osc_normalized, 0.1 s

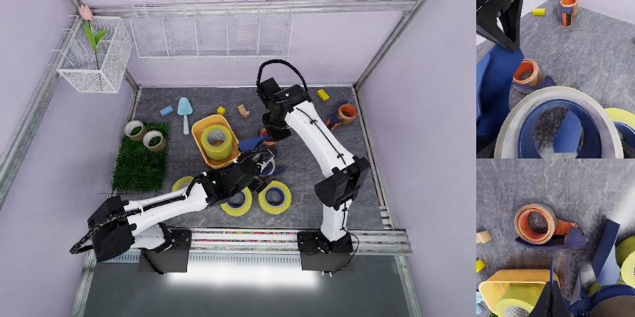R 369 -105 180, 14 1 -99, -92 -36 -14, 3. L 248 -60 159, 57 -56 -60, -75 -66 -8, 87. Camera 0 0 851, 38 3 -93, 2 -100 -3

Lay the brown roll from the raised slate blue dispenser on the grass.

[-0.001, 0.000, 0.003, -0.005, -0.005, 0.003, 1.00, 0.004, 0.002, 0.012, -0.011, -0.008, 0.002, 0.00]
